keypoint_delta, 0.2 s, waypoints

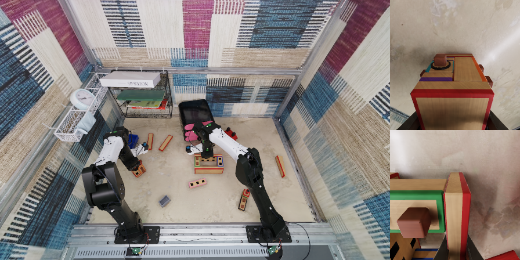R 71 852 487, 0 100 -1, 0 1 100, 15. L -332 819 413, 1 100 -1, 69 -1 -72, 63. Camera 911, 1 78 63, 100 -1 0

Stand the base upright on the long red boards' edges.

R502497498502501513501501482 L500500500472501529528499471
